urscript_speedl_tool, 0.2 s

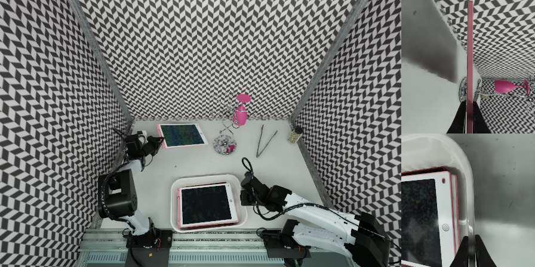R 198 836 275, -25 91 33, 97 24 8, 8. L -216 746 559, 54 31 78, 34 -93 14, 6. Camera 910, -1 78 63, 100 1 0

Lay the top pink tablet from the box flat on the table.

speedl(in_tool([0.000, 0.000, 0.000, 0.00, 0.00, 0.00]), a=5) # right
rq_move(255) # right
speedl(in_tool([-0.002, -0.126, 0.039, -0.14, 0.02, -0.05]), a=5) # left
rq_move(255) # left
